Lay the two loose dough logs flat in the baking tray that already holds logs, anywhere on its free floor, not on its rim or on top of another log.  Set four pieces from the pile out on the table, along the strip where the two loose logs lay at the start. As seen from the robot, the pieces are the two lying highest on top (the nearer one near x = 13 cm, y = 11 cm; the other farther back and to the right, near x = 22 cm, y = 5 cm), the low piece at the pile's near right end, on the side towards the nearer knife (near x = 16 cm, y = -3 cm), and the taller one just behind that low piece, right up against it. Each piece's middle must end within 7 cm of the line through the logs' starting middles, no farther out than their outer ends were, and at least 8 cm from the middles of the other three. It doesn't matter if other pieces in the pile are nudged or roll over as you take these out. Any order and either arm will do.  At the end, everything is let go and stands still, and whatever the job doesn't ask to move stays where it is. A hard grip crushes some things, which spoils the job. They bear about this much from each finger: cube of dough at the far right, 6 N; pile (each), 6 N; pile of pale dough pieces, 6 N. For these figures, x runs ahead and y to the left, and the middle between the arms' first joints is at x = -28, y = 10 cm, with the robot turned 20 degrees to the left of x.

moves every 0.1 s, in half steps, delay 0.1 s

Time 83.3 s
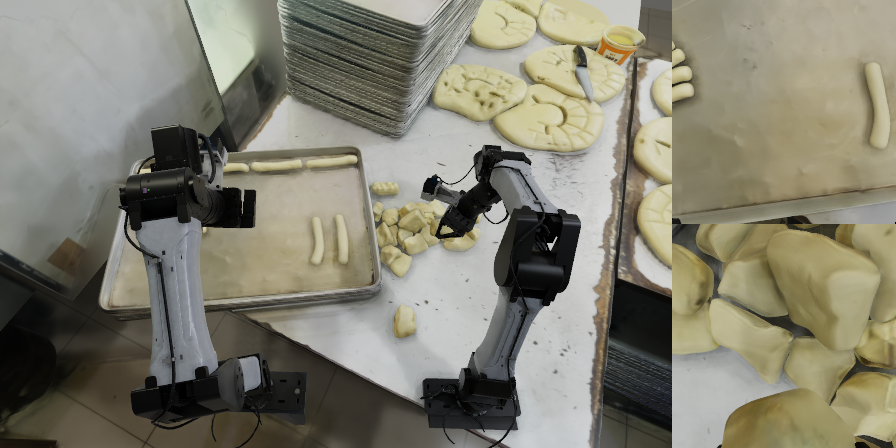C558 R563704371460592498551524583056 L445646351503587549600498497095

R502492504506498500500
R502490504
R502490502
R502490502
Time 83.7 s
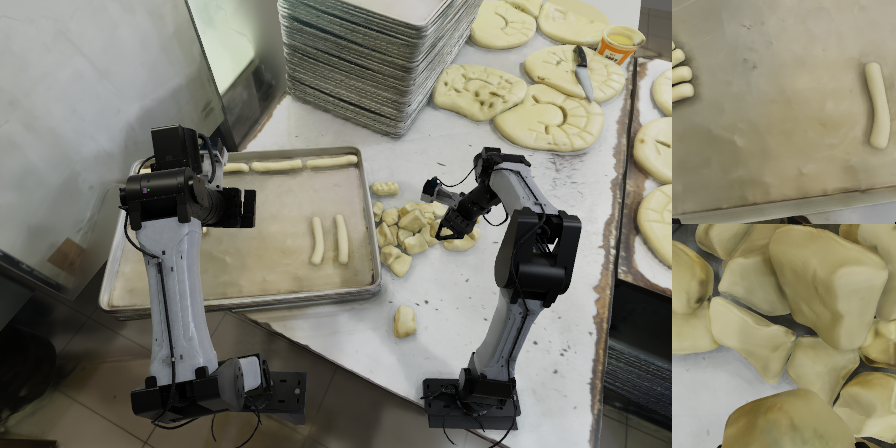C558 R563704371460592499551523583056 L445646351503587549600498497095

R502490502
R502490500
R502494500
hold
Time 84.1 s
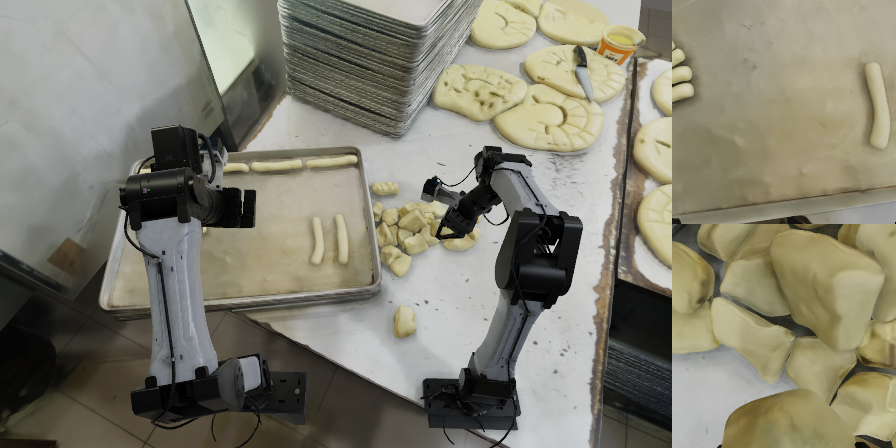C558 R563703371460592500550522584056 L445646351503587549600498497095

hold
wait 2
R497502474502502494500
R493502448505502488500
R487500403511502477500
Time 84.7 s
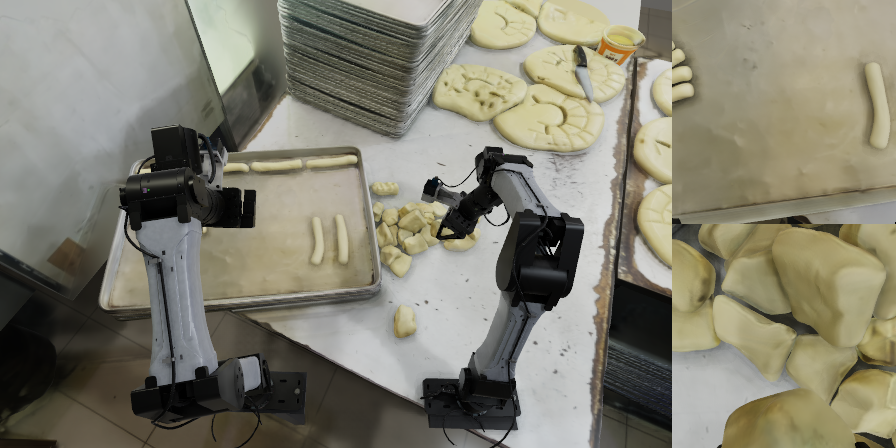C558 R563703369461592500551521584056 L445646351503587549600498497095

R485496383518502467500
R481498371522500461500
R483500373524502457500
R492514384524504459500
